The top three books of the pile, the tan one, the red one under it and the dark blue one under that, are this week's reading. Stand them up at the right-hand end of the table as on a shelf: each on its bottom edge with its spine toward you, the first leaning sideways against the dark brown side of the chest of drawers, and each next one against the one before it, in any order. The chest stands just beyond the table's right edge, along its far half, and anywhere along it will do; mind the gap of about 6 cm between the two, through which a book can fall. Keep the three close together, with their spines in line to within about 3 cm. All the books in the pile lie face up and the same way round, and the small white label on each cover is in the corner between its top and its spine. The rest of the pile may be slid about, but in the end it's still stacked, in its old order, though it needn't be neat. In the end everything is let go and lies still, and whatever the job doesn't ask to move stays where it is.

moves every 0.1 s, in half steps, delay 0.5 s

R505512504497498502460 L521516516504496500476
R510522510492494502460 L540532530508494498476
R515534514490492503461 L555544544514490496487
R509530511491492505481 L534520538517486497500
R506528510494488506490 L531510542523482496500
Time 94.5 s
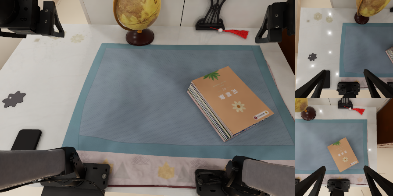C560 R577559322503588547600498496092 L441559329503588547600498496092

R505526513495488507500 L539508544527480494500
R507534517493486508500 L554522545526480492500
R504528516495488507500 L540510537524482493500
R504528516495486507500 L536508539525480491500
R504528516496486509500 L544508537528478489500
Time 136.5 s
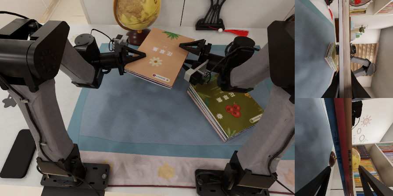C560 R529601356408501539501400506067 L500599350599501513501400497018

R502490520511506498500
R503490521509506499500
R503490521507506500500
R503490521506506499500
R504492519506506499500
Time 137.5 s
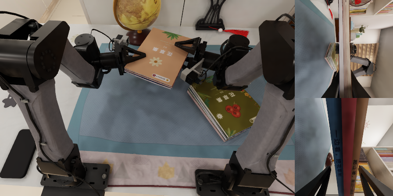C560 R526600357407500536500400500067 L500599351599501513501400497018

R503494517504506500500
R503494517504506500500
R503496512503506501500
R502498511
R502500508
R501500506
R501500506
R501500506
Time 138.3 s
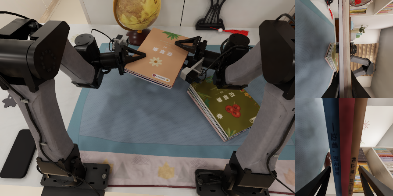C560 R526600358407499537500400498067 L500599351599501513501400497018

R501500506
R501500506
R501500506
hold
hold
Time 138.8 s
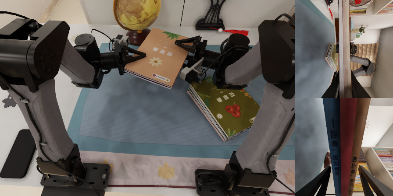C560 R526600359407499537500400497067 L500599351599501513501400497018

hold
hold
R498500501500500500460
R497500502500500500460
R497500502500500500460
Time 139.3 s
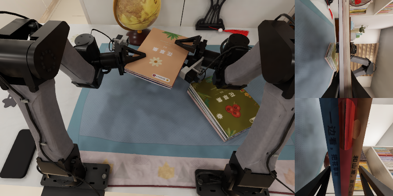C560 R526600359408499538500400497067 L500599351599501513501400497018

R498500501500500500472
R498498501502500499482
R500496500502500499483
R500496500502500499483
R500496500502500499483
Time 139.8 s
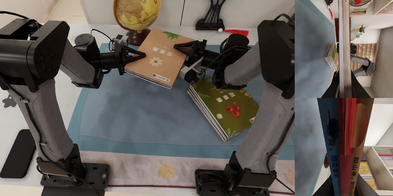C560 R526600360408499539500400498023 L500599351599501513501400497018

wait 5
R499482503509500499490 L499512498494500501540
R499466503513500499490 L498522497487500501540
R500458504516500500490 L499528494485500502540
R500448504519500501490 L498536492480500502525
R523450508516502500490 L487536489480494502520
R547452510513504499490 L476534486480490502509
R570452513509508499490 L467536482479486500500
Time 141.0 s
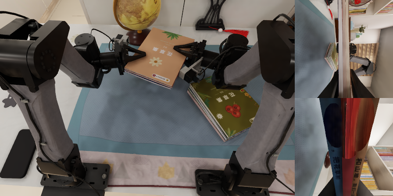C560 R526600360408499539500400498018 L500599351599501512501400497055

R588452516506514499490 L460530482482482501500
R592450516503516501490 L457524485487480501500
R589446514503516501490 L460518486487480501500
R568442510505512501490 L467518491488482500500
R570440510504516502490 L467520491488482500500
